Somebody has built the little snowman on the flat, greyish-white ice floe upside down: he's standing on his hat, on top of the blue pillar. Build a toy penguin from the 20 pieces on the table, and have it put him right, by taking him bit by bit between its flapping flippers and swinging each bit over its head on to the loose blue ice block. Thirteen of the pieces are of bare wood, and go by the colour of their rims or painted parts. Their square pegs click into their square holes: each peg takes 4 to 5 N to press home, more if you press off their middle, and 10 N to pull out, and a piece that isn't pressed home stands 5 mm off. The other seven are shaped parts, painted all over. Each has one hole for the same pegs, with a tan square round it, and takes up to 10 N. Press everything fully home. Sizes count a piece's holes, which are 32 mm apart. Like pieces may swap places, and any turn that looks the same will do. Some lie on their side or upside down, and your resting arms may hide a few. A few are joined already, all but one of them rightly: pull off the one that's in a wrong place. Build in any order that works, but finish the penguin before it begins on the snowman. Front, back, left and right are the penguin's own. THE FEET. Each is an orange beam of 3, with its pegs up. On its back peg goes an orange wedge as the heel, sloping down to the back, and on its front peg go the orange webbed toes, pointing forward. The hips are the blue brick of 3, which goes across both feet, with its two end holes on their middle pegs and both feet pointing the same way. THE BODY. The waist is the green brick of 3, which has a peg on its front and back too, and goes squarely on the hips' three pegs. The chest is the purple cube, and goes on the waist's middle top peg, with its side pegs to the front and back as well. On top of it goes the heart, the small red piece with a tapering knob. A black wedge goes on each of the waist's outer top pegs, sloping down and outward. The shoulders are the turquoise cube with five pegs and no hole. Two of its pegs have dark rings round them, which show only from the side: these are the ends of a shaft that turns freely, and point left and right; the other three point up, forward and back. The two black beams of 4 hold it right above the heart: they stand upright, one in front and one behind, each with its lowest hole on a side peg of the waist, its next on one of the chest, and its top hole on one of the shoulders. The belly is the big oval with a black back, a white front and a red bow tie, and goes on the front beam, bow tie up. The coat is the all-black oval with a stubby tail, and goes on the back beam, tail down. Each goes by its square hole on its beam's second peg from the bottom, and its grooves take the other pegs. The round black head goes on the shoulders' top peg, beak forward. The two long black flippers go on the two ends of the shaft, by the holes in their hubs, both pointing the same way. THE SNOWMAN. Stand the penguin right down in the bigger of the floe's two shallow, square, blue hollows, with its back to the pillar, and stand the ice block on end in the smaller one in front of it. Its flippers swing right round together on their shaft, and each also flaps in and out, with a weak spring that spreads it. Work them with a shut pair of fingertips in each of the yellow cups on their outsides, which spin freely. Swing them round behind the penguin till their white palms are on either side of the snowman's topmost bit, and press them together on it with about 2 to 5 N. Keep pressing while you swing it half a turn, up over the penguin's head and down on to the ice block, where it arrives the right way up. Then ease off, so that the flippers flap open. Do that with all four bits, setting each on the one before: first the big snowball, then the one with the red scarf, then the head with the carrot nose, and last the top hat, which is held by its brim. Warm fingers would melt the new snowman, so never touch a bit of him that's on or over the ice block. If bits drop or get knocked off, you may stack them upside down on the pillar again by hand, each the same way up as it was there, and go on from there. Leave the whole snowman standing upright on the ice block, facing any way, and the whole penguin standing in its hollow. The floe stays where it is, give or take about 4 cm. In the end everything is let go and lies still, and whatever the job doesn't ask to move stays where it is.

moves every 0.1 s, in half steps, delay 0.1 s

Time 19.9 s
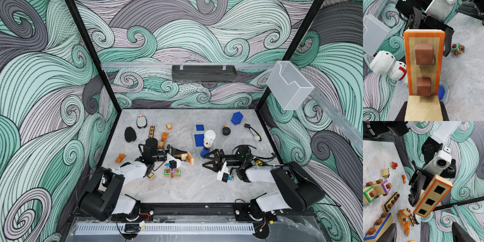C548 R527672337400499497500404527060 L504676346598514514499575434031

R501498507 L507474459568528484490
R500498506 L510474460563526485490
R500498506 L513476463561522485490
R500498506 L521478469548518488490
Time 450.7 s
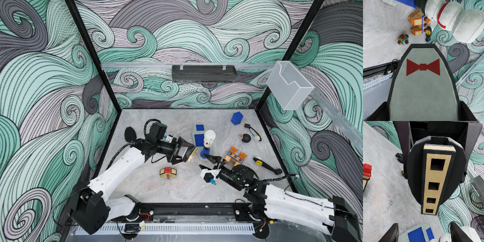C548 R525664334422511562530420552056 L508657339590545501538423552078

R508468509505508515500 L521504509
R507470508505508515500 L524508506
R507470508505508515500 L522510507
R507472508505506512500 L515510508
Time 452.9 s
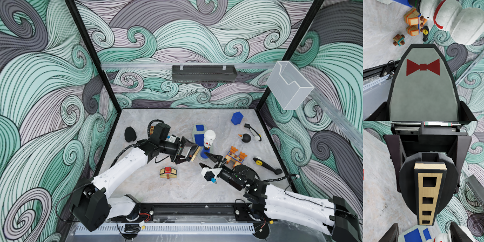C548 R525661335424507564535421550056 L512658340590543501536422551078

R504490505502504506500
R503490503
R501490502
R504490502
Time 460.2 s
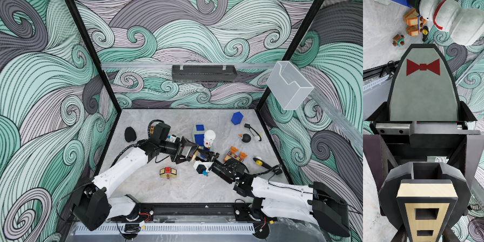C548 R518661342424504565537421549034 L512658340591542501536422551078

R500500500500500500471
R500500500500500500471
R499500498500500500471
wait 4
L502500499500502500517
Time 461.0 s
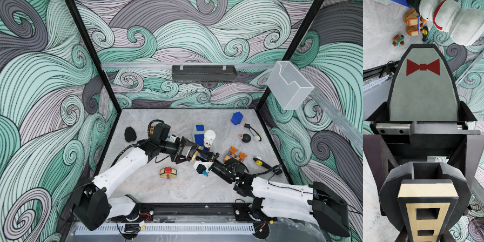C548 R518661342424505565537421549031 L512658340591542501536422551078

L502500499500502500517
L502500499500502500516
R501496502
R503496500
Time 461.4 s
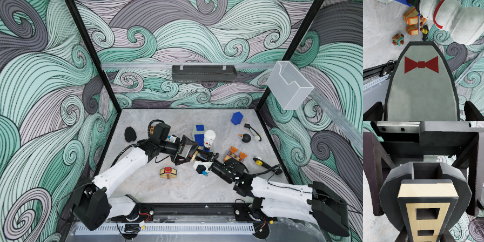C548 R517661342424505565537421549031 L512658340591542500536422551093

R503496500
R502496499
R502496499 L490494501
R502496499 L479488500
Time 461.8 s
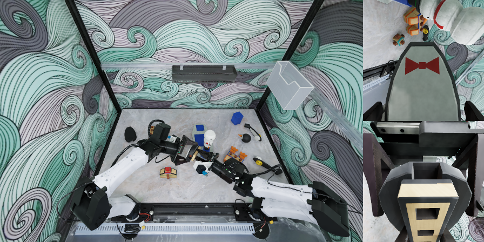C548 R517661342424505565537421549031 L512658340591542500536422551094

R503496500 L469482501
R503496500 L463474500
R503496500 L465470499
R502496499 L471470494
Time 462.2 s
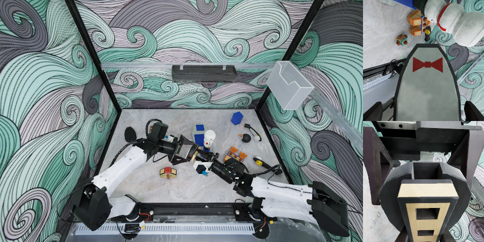C548 R517661342424505565537421549031 L509658340590543499537423552094

R502496499 L476472494
R502496499 L478476496
R502496499 L478476496
R502496499 L476476497
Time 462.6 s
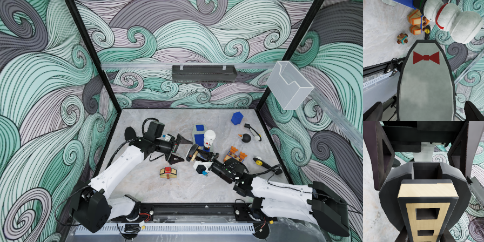C548 R517661342424505565537421549031 L505656340590543499537423552094

R502496499 L479474494
L485476495
L490480495
L493482498
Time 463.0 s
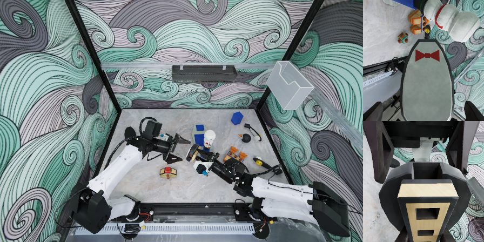C548 R518661342424504565537421549031 L503655340590543499537423552094

L494482500
L493482501
L493484501
L493484501
L496484501
L496484501
L496484501
L496484501
L496484501
L496484501
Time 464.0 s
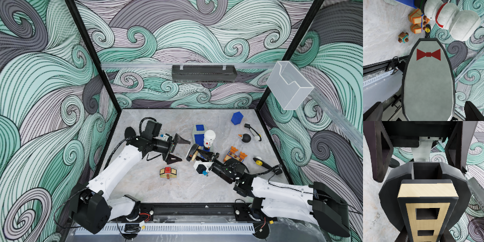C548 R518661342424504565537421549031 L503655340590543499537423552094

L496488501
L497494500
hold
hold
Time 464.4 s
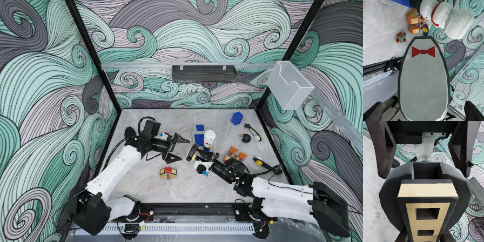C548 R518661342424505565537421549031 L502653340591542500536422550094

hold
R500502500497500500490 L493500501501498502500
R499504498493500498490 L487502500504498505500
R500510497482500497490 L472510501513496512500
R499512496473500497490 L462514501520494517500
R500520494461500494490 L443524504531492526500
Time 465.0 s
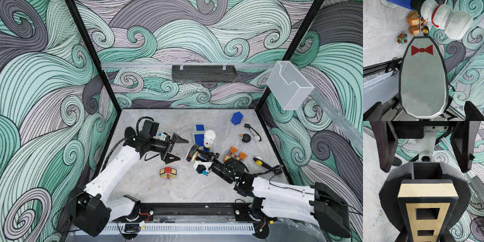C548 R518662342424508565536422551031 L500653340590543502537421549094

R501530492452500491490 L433532505534490534500
R501544489444502487490 L424542507535492541500
R501552486442502484490 L422548504535494546500
R503556485439504484490 L419554504533498551500
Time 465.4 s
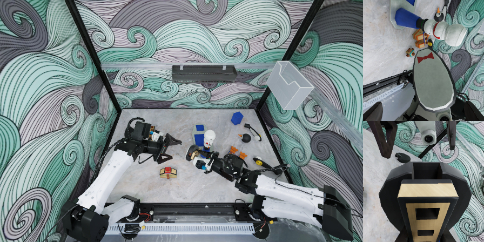C548 R517662341425522563534432565031 L491654340584553515545418536094

R504558483437506483490 L416552504532500552500
R505562485436510481490 L416550504530504553500
R505566485436512481490 L415548502527506556500
R507564483438514480490 L415546502524510558500
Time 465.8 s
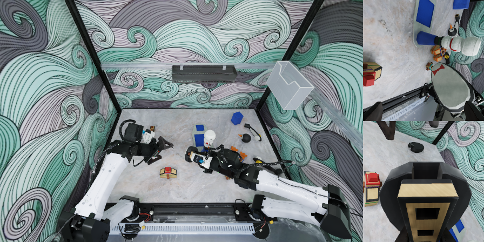C548 R517665340429542557533449579031 L479660341570566526561425525094

R508562482438516480490 L413542501521512558500
R510556481440518480490 L411542501519514558500
R513554481440520480490 L409544499515516561500
R514556480442522479490 L411542498513520560500
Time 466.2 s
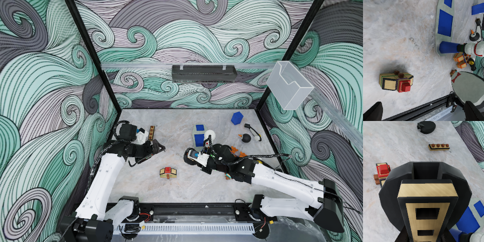C548 R517670339437561548536468588031 L467664342554578532579440514094

R514556480442524479490 L411540498508522562500
R514554480443526477490 L409540499503524561500
R516552478443528477490 L409542499499524559500
R517550477445528476490 L411542498493526559500
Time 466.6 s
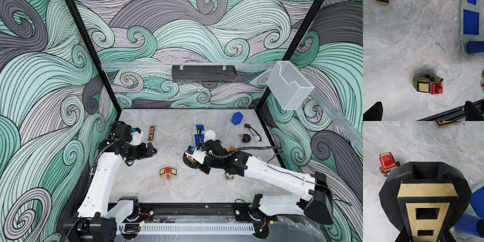C548 R517675338448576538543486589031 L455668342535587534592462503094

R519548476447530475490 L410540496492528558500
R520550475447532472490 L418536497489528552500
R519548473448532471490 L424532495488526547500
R522548473450534469490 L442526494487520537500
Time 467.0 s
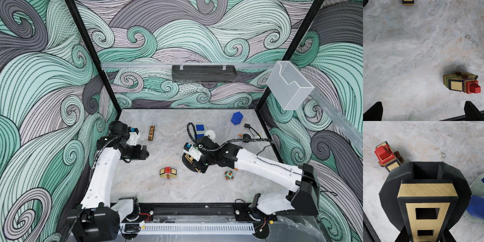C548 R516679337460588526554500584031 L443673343517594529599485493094

R523548472450534469490 L455520494489516530500
R526546472451536468490 L469514495491510521500
R528546471451536465490 L479512494493506514500
R526544469453538464490 L485510495492502509500
